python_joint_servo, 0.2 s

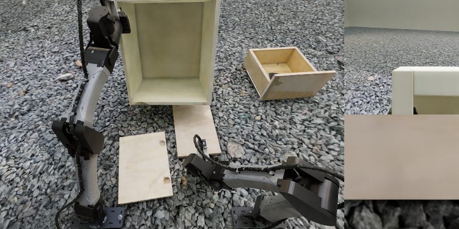R joints 60 85 33 -13 30 48, 218 -101 18, 61 7 -79, 9 -100 -1, 92. L joints -13 125 142 -12 -12 1, 617 210 483, 100 -1 8, -1 -100 1, 13. Camera -84 7 828, 57 1 -82, 0 -100 -2
right.servo_j([1.042, 1.485, 0.581, -0.228, 0.522, 0.840])
right.gripper.move(0.092)
left.servo_j([-0.222, 2.177, 2.476, -0.214, -0.213, 0.010])
left.gripper.move(0.013)

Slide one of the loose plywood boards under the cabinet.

right.servo_j([1.016, 1.508, 0.593, -0.205, 0.522, 0.812])
right.gripper.move(0.093)
left.gripper.move(0.000)
